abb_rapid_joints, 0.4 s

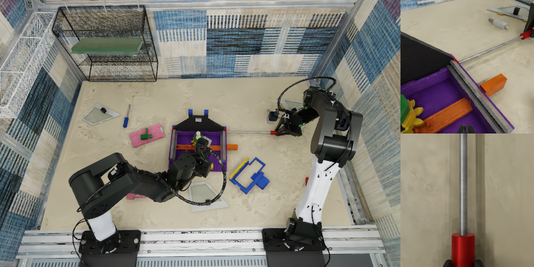R joints -15 130 98 -64 -30 -104, 415 -328 27, 2 50 -87, 100 -5 0, 16. L joints -55 105 34 51 -16 -8, 295 -34 93, 74 -59 -34, -61 -79 5, 0. Camera -102 -11 898, 51 1 -86, -1 -100 -2
T_ROB_R: MoveAbsJ [-14.8,130.4,98.1,-63.5,-29.6,-103.8], vmax, fine, tool0;
T_ROB_R: g_MoveTo 16.0;
T_ROB_L: MoveAbsJ [-54.9,104.6,34.2,50.9,-15.8,-8.1], vmax, fine, tool0;
T_ROB_L: g_MoveTo 0.0;

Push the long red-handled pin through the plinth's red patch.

T_ROB_R: g_MoveTo 0.0;
T_ROB_L: MoveAbsJ [-51.4,105.3,51.2,13.7,-6.7,1.2], vmax, fine, tool0;
